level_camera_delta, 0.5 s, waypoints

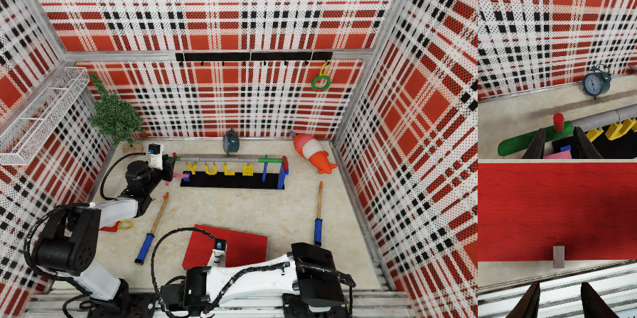R -59 771 188, 9 88 46, 98 0 -18, 41. L -268 695 593, 29 18 94, 96 -1 -30, 29. Camera 882, 0 76 65, 100 0 0

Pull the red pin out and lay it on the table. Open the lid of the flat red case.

R502524516500499501501 L505516520496500501499
